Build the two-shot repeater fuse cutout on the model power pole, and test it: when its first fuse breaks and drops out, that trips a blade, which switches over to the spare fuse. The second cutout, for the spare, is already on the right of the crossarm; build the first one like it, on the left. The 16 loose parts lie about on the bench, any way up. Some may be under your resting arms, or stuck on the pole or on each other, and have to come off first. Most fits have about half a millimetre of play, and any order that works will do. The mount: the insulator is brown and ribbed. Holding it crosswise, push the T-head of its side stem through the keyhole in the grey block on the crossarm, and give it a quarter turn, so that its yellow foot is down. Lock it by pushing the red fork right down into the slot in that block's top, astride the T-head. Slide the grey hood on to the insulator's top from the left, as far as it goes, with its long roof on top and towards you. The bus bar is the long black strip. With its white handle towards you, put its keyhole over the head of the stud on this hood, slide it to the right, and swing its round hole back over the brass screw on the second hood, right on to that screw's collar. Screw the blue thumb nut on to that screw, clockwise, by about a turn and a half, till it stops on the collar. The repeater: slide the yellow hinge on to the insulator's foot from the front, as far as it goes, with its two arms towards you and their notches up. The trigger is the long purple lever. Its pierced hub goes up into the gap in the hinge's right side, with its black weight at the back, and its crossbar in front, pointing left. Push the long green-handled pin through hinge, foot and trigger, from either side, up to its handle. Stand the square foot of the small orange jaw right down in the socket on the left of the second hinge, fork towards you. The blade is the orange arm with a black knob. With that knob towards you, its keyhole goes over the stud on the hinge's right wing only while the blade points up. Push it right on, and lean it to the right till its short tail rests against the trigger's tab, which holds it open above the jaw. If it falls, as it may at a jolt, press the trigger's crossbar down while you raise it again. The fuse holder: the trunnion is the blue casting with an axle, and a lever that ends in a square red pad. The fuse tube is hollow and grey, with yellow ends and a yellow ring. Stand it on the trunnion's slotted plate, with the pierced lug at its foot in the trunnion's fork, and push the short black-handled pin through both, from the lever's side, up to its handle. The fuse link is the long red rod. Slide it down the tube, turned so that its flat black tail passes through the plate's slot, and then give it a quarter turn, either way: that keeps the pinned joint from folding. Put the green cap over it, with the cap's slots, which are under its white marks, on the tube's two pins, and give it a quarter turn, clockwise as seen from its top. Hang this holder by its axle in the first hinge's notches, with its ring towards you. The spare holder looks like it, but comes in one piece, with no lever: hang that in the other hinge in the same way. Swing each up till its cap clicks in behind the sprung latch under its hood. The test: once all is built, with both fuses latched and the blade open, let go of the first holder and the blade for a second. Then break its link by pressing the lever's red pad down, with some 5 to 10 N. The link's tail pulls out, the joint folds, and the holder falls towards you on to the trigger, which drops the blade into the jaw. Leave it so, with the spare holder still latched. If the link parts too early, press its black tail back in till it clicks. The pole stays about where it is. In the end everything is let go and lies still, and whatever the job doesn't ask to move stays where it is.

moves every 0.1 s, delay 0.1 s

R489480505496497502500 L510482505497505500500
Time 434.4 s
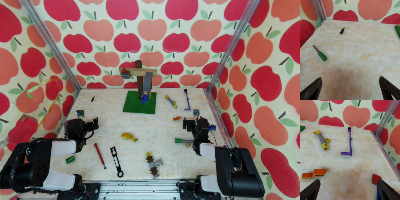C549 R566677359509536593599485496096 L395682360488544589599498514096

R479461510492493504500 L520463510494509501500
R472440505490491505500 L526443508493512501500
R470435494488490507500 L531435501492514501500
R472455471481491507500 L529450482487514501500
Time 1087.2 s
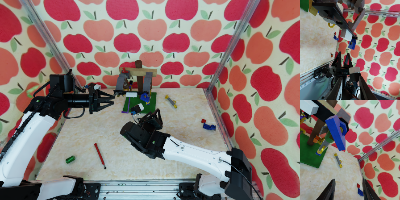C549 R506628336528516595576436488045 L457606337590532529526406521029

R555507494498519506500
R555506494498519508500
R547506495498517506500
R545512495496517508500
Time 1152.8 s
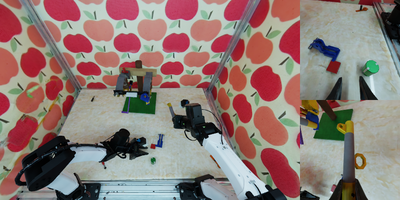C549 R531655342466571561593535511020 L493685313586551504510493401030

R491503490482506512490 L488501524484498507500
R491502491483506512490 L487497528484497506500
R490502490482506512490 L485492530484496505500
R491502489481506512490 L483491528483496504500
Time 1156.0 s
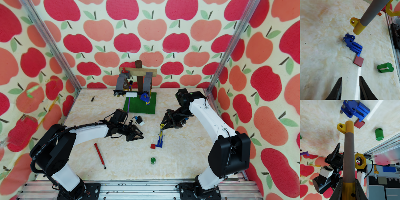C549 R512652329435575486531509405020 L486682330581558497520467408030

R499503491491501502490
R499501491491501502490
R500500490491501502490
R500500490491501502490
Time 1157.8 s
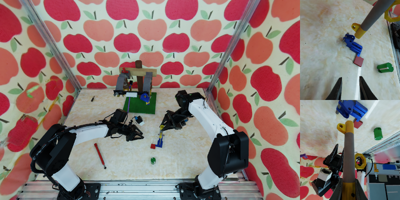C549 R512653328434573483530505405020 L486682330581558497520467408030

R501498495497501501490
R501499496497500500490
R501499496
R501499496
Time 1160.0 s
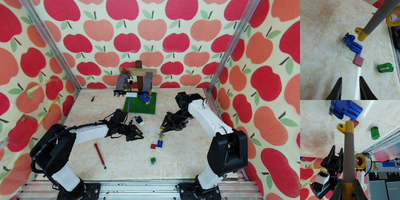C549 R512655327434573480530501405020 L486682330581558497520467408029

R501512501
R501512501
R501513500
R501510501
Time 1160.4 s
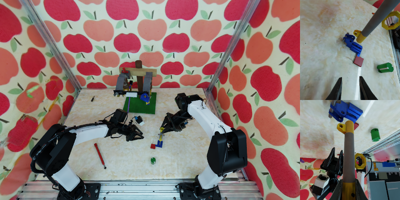C549 R512658327434573480530500405020 L486682330581558497520467408029

R501508501
R501506501
R501506500
R501506500
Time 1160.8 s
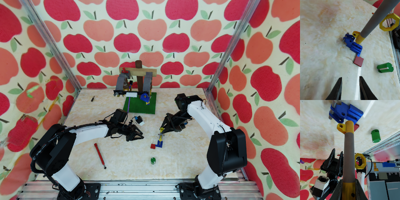C549 R512659327434573480530501405020 L486682330581558497520467408029

R501505500
R501505500
R501505499
R501505499
R501506499
R501505500
R501506499
R501505499
R501506499
R501507499
R500507499
R499508498499500500490
R499508499
R499508498
R499508498
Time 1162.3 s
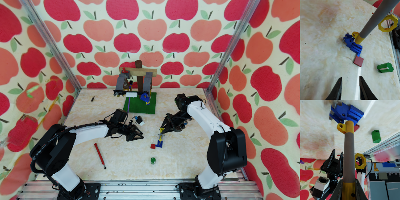C549 R512659328434573480530501405020 L486682330581558497520467408029

R499508498
R500509498
R500511499
R500510498
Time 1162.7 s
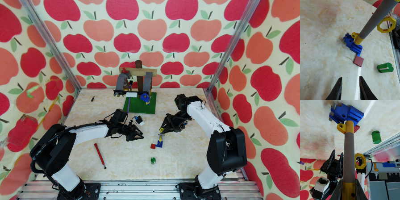C549 R512660327434573480530501405020 L486682330581558497520467408029

R499508499
R499506499
R499506499
R500506498
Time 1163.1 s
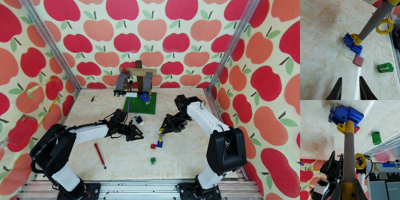C549 R512661328434573480530501405019 L486682330581558497520467408029

R500505498
R500505498
R499505498
R499505498
R499505498
R500505498
R500505498
R500505498
R500504499
R500504499
R500504499
R499504499
R499504499
R499504499
R500504499
R500504499
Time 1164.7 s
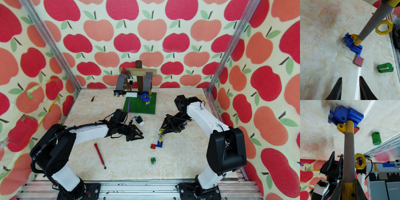C549 R512661327434573480530500405019 L486682330581558497520467408029

R500503499
R500502499
R500502499
hold
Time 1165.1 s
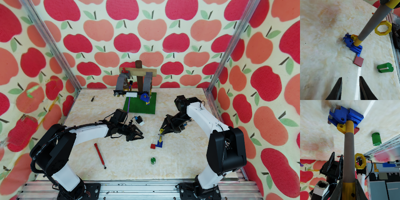C549 R512662327434573480530500405019 L486682330581558497520467408029

hold
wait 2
R500502500
R500505500500499499490
R499508500
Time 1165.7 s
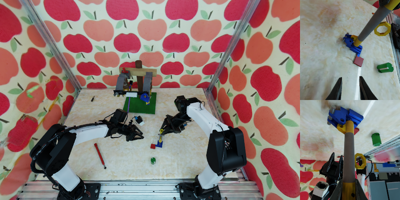C549 R512663327434573480530500405019 L486682330581558497520467408029

R500509500
R500507500
R500504501
R500502501
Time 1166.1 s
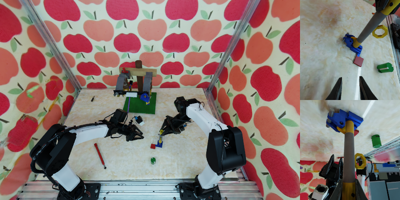C549 R512664327434573479530500405019 L486682330581558497520467408029

R500502500
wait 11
L489503511501494501507
L479505522502488501507
L473506528502484501500
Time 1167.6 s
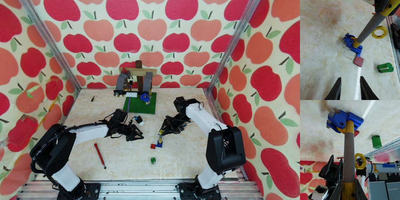C549 R512665327435573479530500405019 L485682331582558498521467408034

L467508531503481501500
L466507532504480502500
L469506530504481502500
L467505530505480501500
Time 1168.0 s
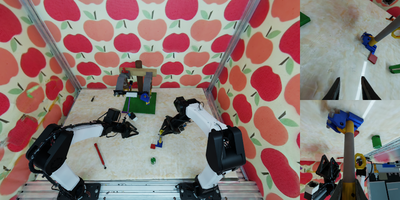C549 R512665327435573479530500405019 L474684341580558514539468414036

L464505530505480501500
L465504527504481501500
L463502529505480502500
L462501528505480502500
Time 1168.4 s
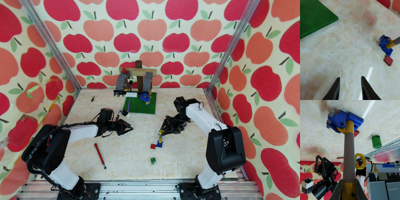C549 R512665327435573479530500405019 L464685349576558530554469422036

L462502526505480502500
L460502528505480502500
L460502529505480502500
L460501529504481503500
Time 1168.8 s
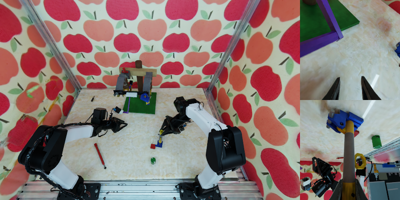C549 R512665327435573479530500405019 L453685356569557545568472432036

L460501531504482504500
L460503532502484505500
L461502536502484505500
L470504529502488505500
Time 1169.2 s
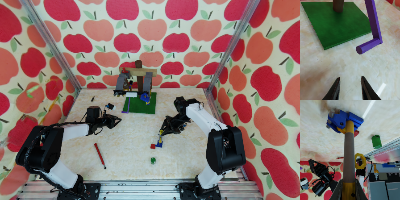C549 R512665327435573479530500405019 L441683366560556557578476442036

L470508525500489505500
L468510526498489506500
L462509532498487507500
L468509525498489506500
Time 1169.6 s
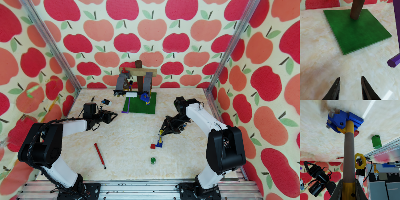C549 R512665327435573479530500405019 L433682374552557564584479450036

L468511521498490506500
L466514521497490507500
L459513527497489508500
L466512521497491507500
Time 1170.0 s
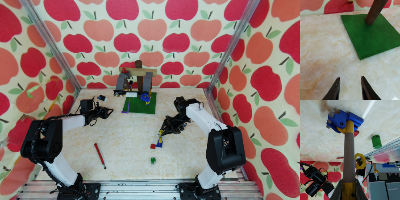C549 R512665327435573479530500405019 L425682381545558567588481457036

L465512518497491507500
L464514517496491507500
L458515522496490508500
L464515517496492507500
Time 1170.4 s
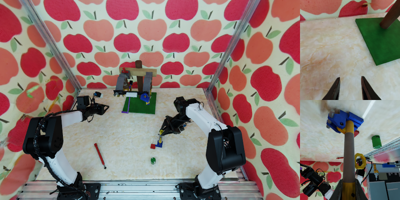C549 R512665327435573479530500405019 L414682389536560571593485465036

L463515515495492507500
L462515513495492507500
L455515517495490508500
L462516512495491507500
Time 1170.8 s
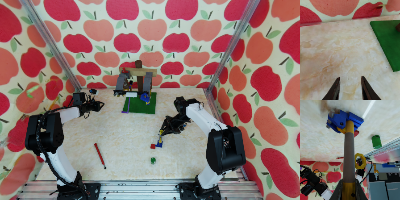C549 R512665327435573479530500405019 L404681395529562573595489472036

L462517510495491507500
L460518509494492507500
L454517512494491508500
L460517508495492507500
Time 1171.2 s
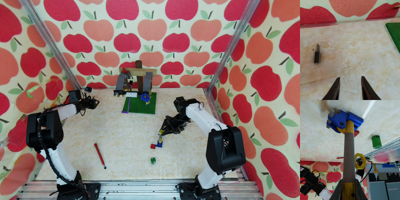C549 R512665327435573479530500405019 L393682399520565574598492480036

L461518505494492506500
L465519504494492506500
L465518506494493506500
L467518504495493506500
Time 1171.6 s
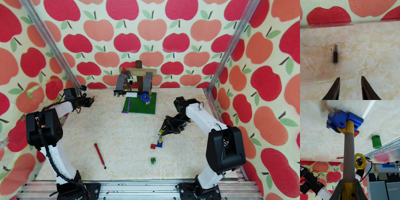C549 R512665327435573479530500405019 L383682402513566574599495486036

L471518502495494505500
L481521503495496504500
L490523505495497503500
L495524506496498503500
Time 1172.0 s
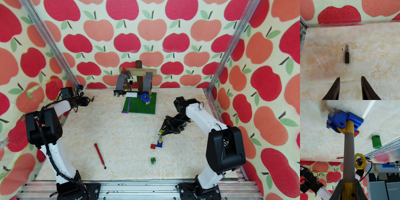C549 R512665327435573479530500405019 L377683403509567573599497490036

L496524505496498503500
L495522505497498502500
L497519507497498502500
L498518508498498502500
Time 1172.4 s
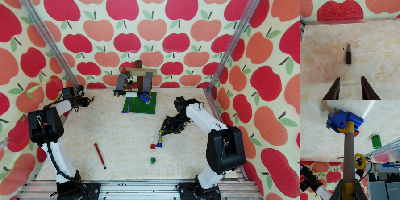C549 R512665327435573479530500405019 L376687405509569572600497491036

L498517506498499502500
L498516503498499502500
L497515502498498502500
L497513502498498502500
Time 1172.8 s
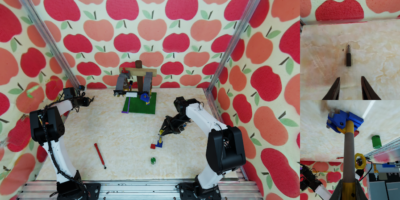C549 R512665327435573479530500405019 L377687406509569572599497490036

L497513502498498502500
L497513502498498502500
L497513502498498502500
L497513502498498502500
L498512501498499502500
L498508501
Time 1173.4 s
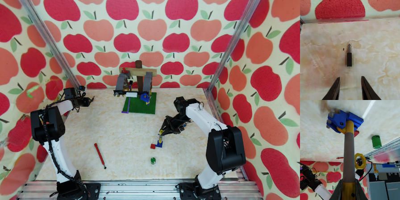C549 R512665327435573479530500405019 L376690406508570571600498491036

L499502502
L499498502
L499498502
hold
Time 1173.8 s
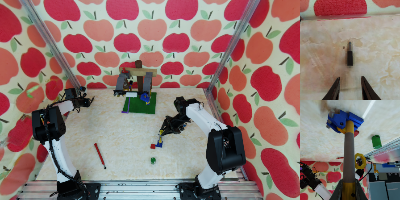C549 R512665327435573479530500405019 L376691406507571570600498492036

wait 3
L502503506502500501500
L504507511502499500500
L505511515
L503512515
L501509512
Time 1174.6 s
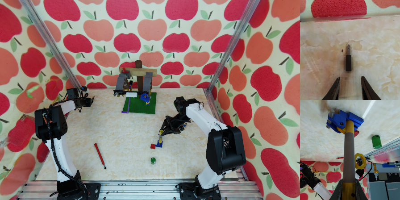C549 R512665327435573479530500405019 L378694410507570571600499491036

L499506509
L498504508
L499504507
L500505507
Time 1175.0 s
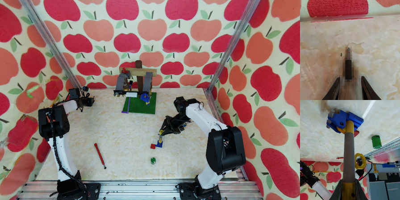C549 R512665327435573479530500405019 L377696413506570571600499492036

L501506507
L501505506
L500503504
L500501502
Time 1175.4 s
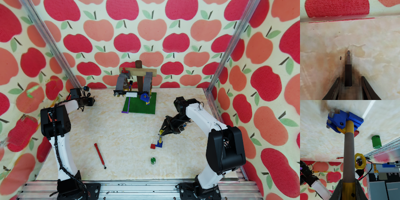C549 R512665327435573479530500405019 L378698414506570571600499492036

hold
hold
hold
hold
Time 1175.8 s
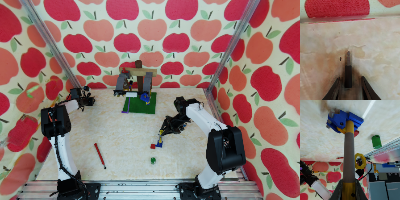C549 R512665327435573479530500405019 L378698415506570571600499492036

L500501500501500500464
L500500500501500500464
L500501500501500500485
L500502499500500500489
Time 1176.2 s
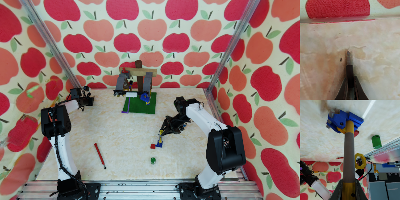C549 R512665327435573479530500405019 L377697415506569572600499492012

L500502498500500500489
L500502498499500500489
L500503498
L500503498
L501502498
L501502498
L500502498
L501502498
L501502498
L501501498
L501502498
L501502498
L501501498
L501502498
L501502498
L501488498
L501474498
L503462496500502501490
L506450495501503502490
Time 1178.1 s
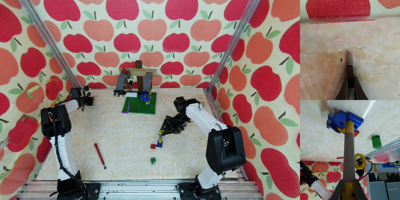C549 R512665327435573479530500405020 L377697415506570571600499493012

L517447487502508505490
L527443483504512508490
L533447478505515510490
L536458472503517510490
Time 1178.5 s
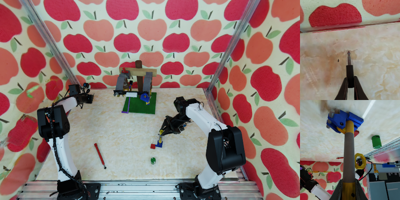C549 R512665327435573479530500405020 L382687413508569572599502487012

L534467468502517511490
L531472467502517510490
L531472465503518510490
L532470465504519511490
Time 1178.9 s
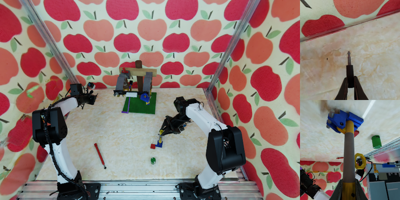C549 R512665327435573479530500405020 L393679404512570571595513471012

L532470466505519510490
L533472464505519510490
L533475462505519510490
L531477462505518509490
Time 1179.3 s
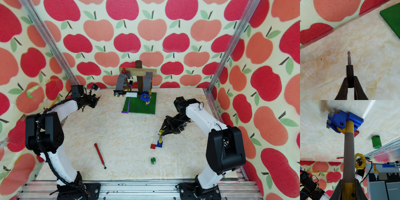C549 R512665327435573479530500405020 L402674394516570570587523457012

L530478461506519509490
L529480460507519509490
L527482461507519509490
L528484461507519509490
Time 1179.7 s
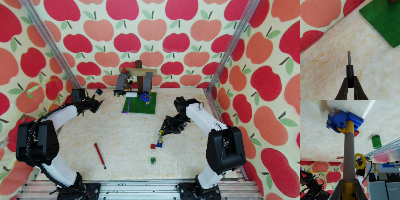C549 R512665327435573479530500405020 L411671382521570568577531444012

L528486460508520509490
L526488461508519509490
L526491460508520508490
L527492461508520508490
